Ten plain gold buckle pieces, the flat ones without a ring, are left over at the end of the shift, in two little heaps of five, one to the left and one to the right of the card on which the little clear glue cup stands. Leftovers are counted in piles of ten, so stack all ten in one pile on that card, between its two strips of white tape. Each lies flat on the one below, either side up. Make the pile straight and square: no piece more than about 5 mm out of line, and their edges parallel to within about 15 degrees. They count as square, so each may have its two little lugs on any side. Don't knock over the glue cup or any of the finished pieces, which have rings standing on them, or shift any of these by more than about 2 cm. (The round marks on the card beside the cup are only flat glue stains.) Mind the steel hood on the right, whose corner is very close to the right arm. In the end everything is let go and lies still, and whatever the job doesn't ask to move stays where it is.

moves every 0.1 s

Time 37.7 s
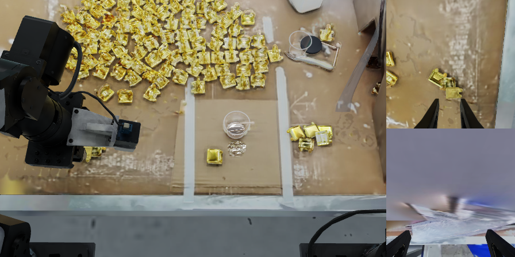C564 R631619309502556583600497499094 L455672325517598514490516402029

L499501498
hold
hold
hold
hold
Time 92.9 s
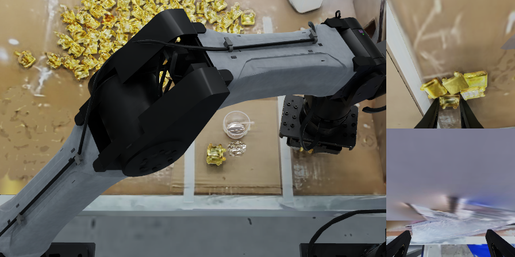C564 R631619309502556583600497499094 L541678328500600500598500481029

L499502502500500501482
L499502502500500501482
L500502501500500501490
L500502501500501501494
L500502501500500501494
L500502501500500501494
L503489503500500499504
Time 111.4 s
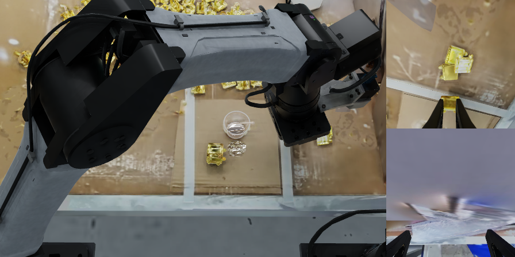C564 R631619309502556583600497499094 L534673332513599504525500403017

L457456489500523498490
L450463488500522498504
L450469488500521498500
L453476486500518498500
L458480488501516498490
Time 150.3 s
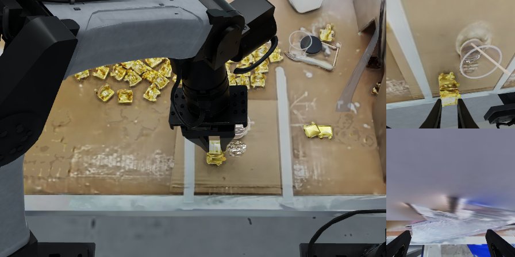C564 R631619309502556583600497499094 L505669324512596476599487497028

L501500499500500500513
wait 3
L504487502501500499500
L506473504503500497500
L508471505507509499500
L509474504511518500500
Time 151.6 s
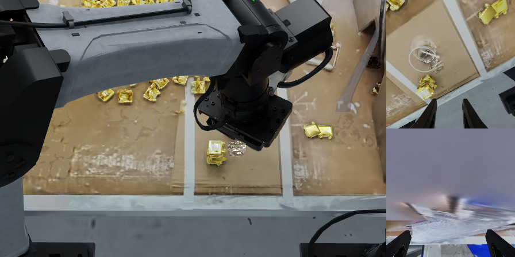C564 R631619309502556583600497499094 L518660323511599497580489441034

L560512533526547490500
L561515533521539490500
L560516531518533490500
L552516526514525491500
L544516522511519492500
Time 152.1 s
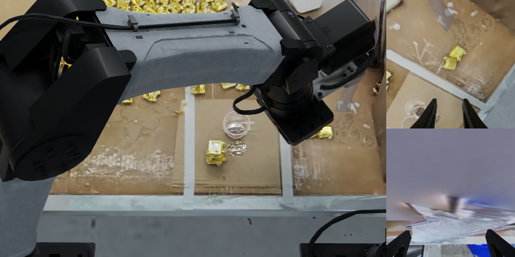C564 R631619309502556583600497499094 L536666331524597509548496413034

L532516516508513495500
L525516513506509496500
L517514510505506497500
L514513508504504498500
L511512507503503498500
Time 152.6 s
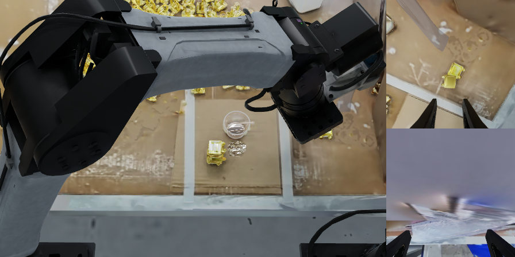C564 R631619309502556583600497499094 L541669334528595511542498409034

L509513506503502499500
L507513505502502500500
L505514504
L504514504
L504514503
L504513503
L504513503
L504513503
L504513503
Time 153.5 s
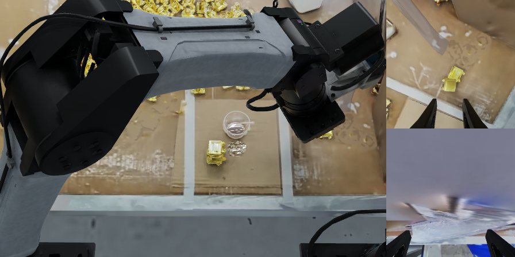C564 R631619309502556583600497499094 L542669334530595512541499409034

L504513503
L503511503
L503505504
L503499503
L503497503
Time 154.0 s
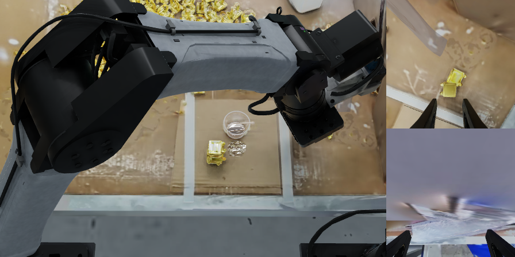C564 R631619309502556583600497499094 L542673334528595511540499408034

L503497503
L502498503
L502498503
L502498503
L502498502
L502498502
L502498502
L502498502
L502498502
L502498502
L502498502
L502498502
L501498502
L500499501
hold
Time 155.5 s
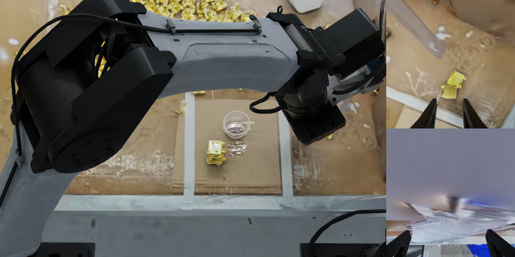C564 R631619309502556583600497499094 L543672335529595512540499408034

hold
L499505501500502500494
L498510502500503500494
L497513502500504500500
L496515502500504500500
L495516500500503500500
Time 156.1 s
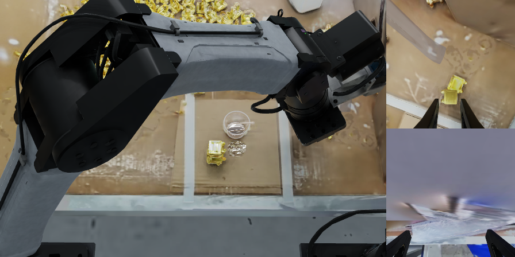C564 R631619309502556583600497499094 L544674336531594513536501407029

L494516500
L494515500
L495513501
L495511501
L495509501498500500500
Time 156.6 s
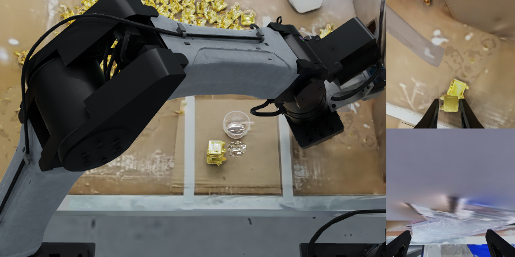C564 R631619309502556583600497499094 L545676336532594513534502406029

L495508501
L494507500
L493507499
L493507498
L492508498497500502500
L492508498497500502500
L492508498497500502500
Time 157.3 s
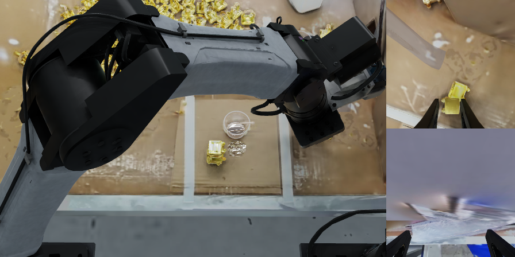C564 R631619309502556583600497499094 L545677336532594514534502406029

L492507498497499501500
L493507498497499501500
L493507498
L495505498
L495505498
L495505498
L495505498
L494505498
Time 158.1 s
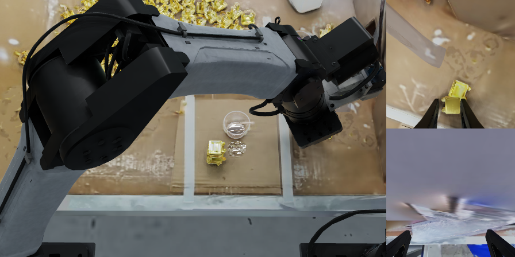C564 R631619309502556583600497499094 L545677336532594513534502406029

L495505498
L497503499
L497502499
L497502499
L497502499
L497502499
L497502499
L497502499
L497502499
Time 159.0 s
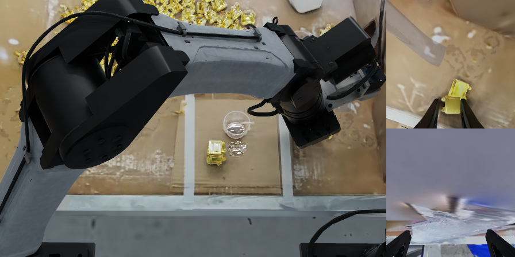C564 R631619309502556583600497499094 L544678336532594512534500406029

L497502499
L497502499500500501481
L497502499500500501481
L496502501501499502490
L496502502
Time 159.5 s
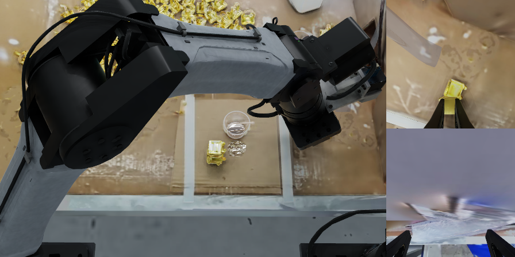C564 R631619309502556583600497499094 L545678335534594510533498406015

L496502502
L496501502
L500488504503499500506
L503475506503499499500
L499469504503502500500
L496464503503505500500
L488459500503510500500
L481454497502514499500
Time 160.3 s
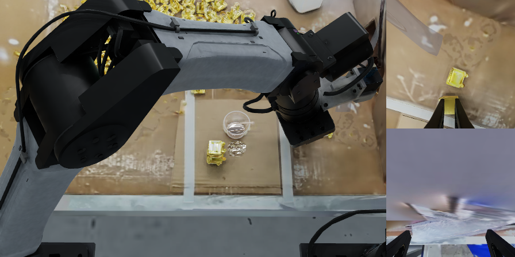C564 R631619309502556583600497499094 L541675335529595508529499404015

L473450492502517498500
L464453487501519498500
L456460482501520499500
L454465480501520499500
L453471480501519499500
